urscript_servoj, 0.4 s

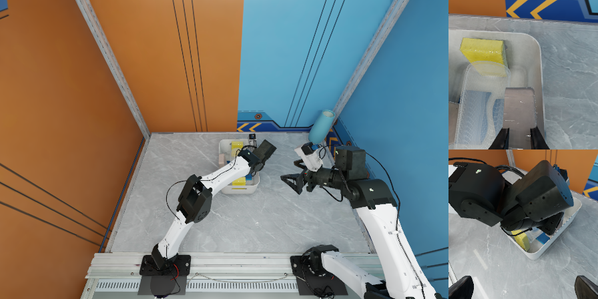R joints 6 58 73 -54 -38 -18, 247 -171 326, 54 68 -50, 73 -67 -13, 94. L joints -49 130 120 -42 -33 -41, 444 -66 156, 74 -2 -67, 3 -100 7, 18. Camera -113 56 881, 64 1 -77, 1 -100 -1
servoj([0.1078, 1.0137, 1.2719, -0.9461, -0.6607, -0.3070]) # right
rq_move(1) # right
servoj([-0.8614, 2.2675, 2.0879, -0.7409, -0.5734, -0.7167]) # left
rq_move(206) # left

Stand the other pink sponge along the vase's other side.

servoj([-0.8627, 2.2763, 1.9508, -0.6246, -0.6015, -0.6839]) # left
rq_move(214) # left
